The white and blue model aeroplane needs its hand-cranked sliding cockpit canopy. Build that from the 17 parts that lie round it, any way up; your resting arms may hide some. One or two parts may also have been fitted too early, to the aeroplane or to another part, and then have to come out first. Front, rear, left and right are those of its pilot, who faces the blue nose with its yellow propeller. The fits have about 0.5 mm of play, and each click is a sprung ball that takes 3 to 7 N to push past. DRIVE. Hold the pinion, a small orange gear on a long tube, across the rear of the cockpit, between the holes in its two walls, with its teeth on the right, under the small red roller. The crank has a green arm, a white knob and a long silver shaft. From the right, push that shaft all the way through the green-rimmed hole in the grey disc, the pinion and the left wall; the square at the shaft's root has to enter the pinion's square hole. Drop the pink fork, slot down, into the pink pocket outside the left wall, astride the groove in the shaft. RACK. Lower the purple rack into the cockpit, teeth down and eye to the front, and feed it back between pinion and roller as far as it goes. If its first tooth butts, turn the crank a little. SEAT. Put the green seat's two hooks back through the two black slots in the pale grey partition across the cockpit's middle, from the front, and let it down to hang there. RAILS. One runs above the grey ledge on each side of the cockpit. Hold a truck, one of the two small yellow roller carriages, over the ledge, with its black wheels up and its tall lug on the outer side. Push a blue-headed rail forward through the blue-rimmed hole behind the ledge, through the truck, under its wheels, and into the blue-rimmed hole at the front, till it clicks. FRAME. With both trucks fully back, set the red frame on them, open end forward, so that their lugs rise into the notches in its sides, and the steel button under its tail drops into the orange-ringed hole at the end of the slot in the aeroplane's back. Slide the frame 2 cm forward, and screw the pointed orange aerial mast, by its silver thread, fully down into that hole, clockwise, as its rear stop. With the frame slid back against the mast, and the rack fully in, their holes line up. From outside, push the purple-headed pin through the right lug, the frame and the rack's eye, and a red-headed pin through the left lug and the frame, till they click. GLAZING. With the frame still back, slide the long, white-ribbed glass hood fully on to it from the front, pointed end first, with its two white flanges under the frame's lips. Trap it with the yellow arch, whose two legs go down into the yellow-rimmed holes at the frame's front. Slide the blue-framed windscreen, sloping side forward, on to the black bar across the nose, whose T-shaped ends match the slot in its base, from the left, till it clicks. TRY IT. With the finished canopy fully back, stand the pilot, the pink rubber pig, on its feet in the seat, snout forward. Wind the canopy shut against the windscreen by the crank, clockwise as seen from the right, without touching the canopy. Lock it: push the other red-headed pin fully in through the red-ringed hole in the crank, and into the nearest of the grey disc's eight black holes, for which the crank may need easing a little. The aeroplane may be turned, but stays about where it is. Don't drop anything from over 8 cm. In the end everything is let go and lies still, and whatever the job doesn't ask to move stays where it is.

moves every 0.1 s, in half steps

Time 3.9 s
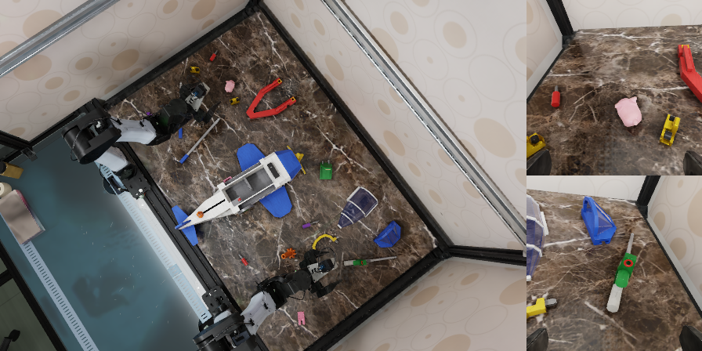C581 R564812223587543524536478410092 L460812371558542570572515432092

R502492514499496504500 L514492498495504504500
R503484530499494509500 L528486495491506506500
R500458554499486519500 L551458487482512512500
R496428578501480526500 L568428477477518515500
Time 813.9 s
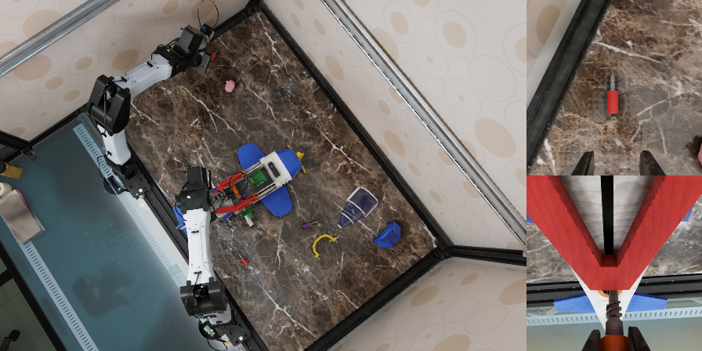C581 R455801265481597487552498415020 L455815406525586544586502448032

R498508503
R498508503
R498508503
R498508503
R498508503
R498508503
R498508503
R498508503
R498508503
R498508503
R497508500
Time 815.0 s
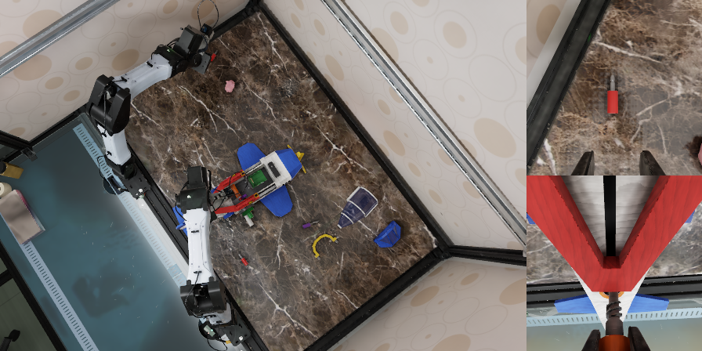C581 R455801265481597487552498415020 L455815406525586544586502448032

R497506500
hold
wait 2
R500506500
R500512500
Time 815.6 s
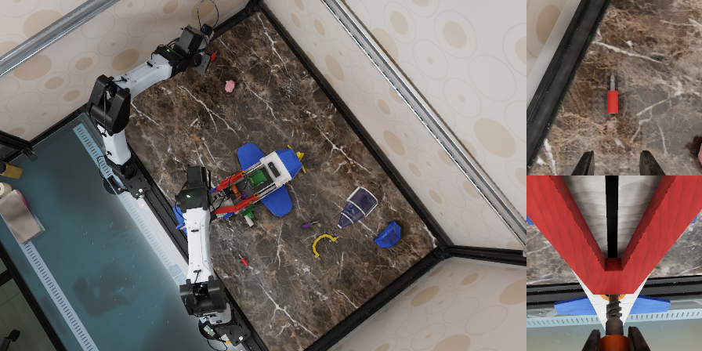C581 R454802265481597487552498415020 L455815406525586544586502448032

R500514500
R502516501
R500516503
R500512503
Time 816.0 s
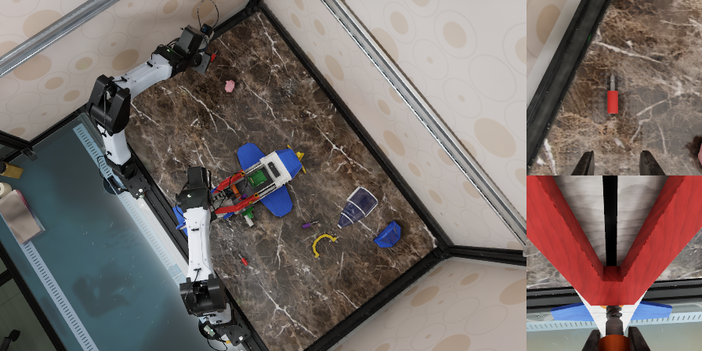C581 R454805265481597486552498415020 L455815406525586544586502448032

R500514503
R502516501
R502514501
R503516500
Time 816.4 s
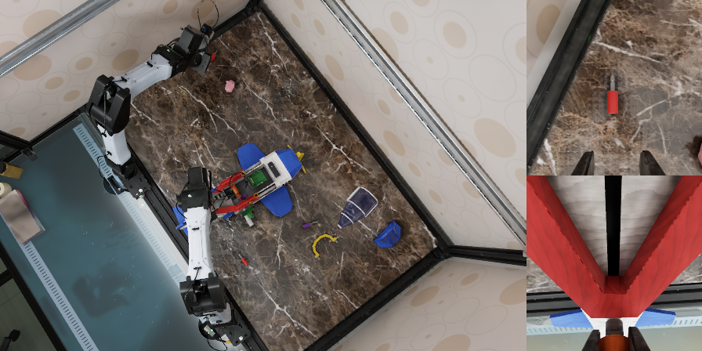C581 R454807265481597486552498415020 L455815406525586544586502448032

R502516501
R500514500
R502514501
R500500500
hold
R500498500
hold
R500498500500500500514
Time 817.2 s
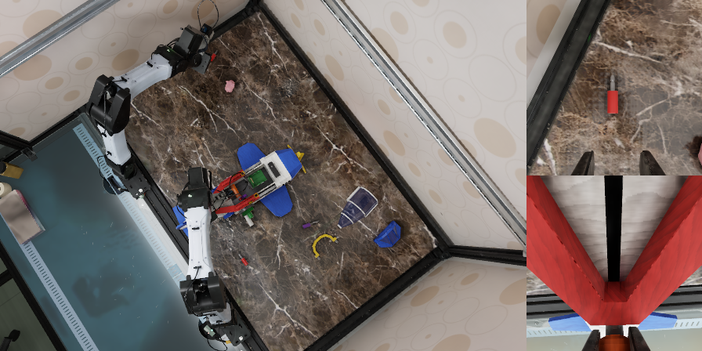C581 R454808265481597486552498415020 L455815406525586544586502448032

R500498500500500500509
R500498500500500500508
hold
hold
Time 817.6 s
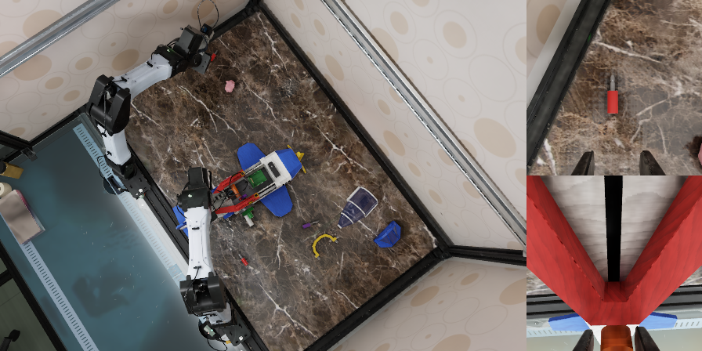C581 R454808265481597486552498415029 L455815406525586544586502448032

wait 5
R502490501
R503484502
R505474503505482496500
R505470503510464493500
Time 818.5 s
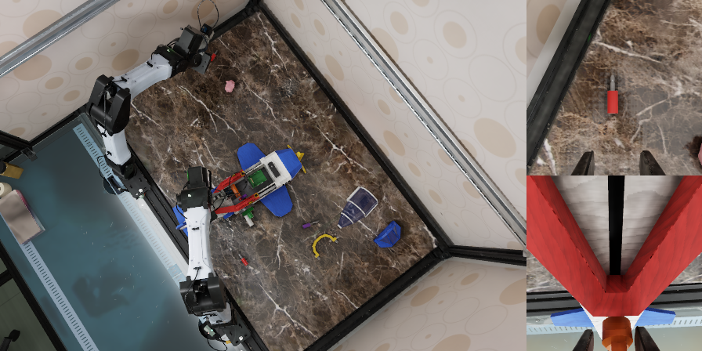C581 R454806266482598487554498416029 L455815406525586544586502448032

R507472500518436488500
R507474497524412483500
R508472496530398482500
R511466498534390480500
